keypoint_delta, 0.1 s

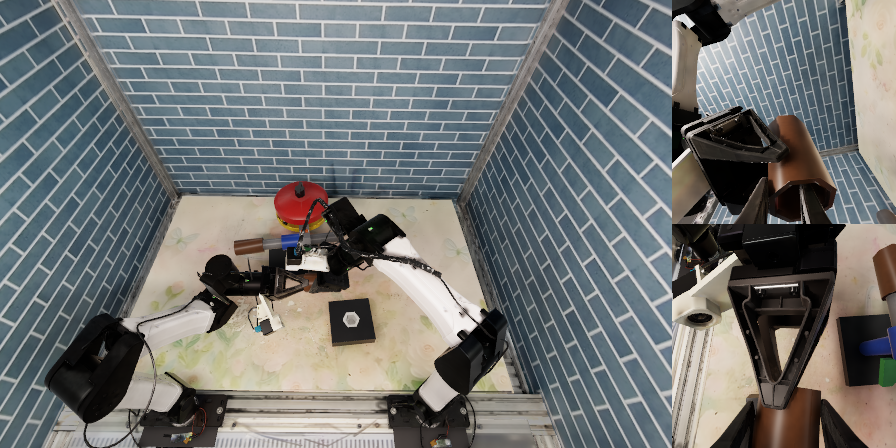R -42 642 343, -59 81 -2, -9 -4 99, 46. L -68 650 336, 100 -4 -2, 5 96 27, 21. Camera 899, 1 78 63, 100 -2 0

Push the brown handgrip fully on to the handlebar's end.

R493494498483489544491492452 L504499502498477497500519507
